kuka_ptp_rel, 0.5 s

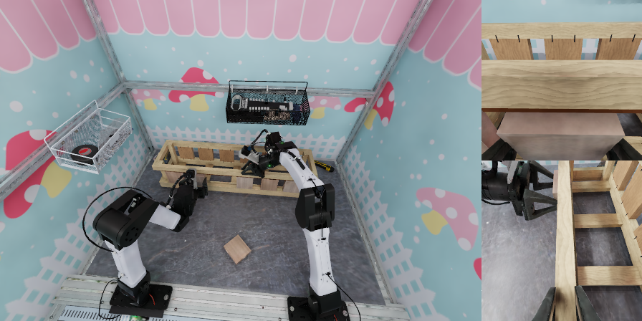R joints 17 133 127 -61 -51 -61, 458 -23 179, 0 81 -58, 100 -1 -1, 19. L joints -21 105 34 61 -22 -4, 444 196 115, 99 1 -17, 1 -100 0, 77. Camera -105 -41 824, 70 4 -72, 7 -100 1

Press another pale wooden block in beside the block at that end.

R: PTP_REL {A1 0.01, A2 0.00, A3 0.00, A4 0.06, A5 0.04, A6 0.07}
R: GRIP(0.0)
L: PTP_REL {A1 0.98, A2 -2.60, A3 4.54, A4 -7.05, A5 1.41, A6 -0.77}
L: GRIP(36.2)
